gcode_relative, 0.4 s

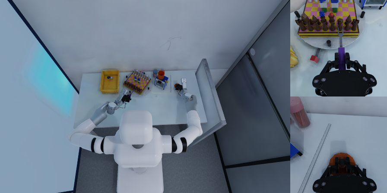R 666 -379 23, 86 15 -50, 17 -98 0, 16. L 492 106 105, 72 -44 -53, -52 -85 0, 16. Camera -175 -29 1339, 47 -1 -88, 0 -100 1

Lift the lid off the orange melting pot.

T1 G91 G1 X0.0 Y0.8 Z-0.5 A0.0 B0.0 C0.0 S28.1
T2 G91 G1 X0.0 Y0.0 Z0.0 A0.0 B0.0 C0.0 S8.9
